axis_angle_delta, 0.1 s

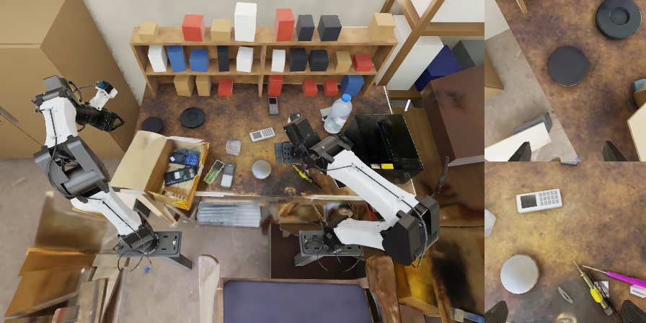R 276 -176 179, 57 6 -82, 12 -99 1, 95. L 397 445 190, 47 -29 -83, -48 -87 2, 60. Camera -162 -2 918, 47 -1 -88, -1 -100 0

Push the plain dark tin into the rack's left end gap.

right position: 0.8 2.2 -1.7; rotation: 0.19 -0.85 -0.48 3.6
left position: 2.3 0.4 -2.7; rotation: -0.36 -0.62 -0.70 8.4
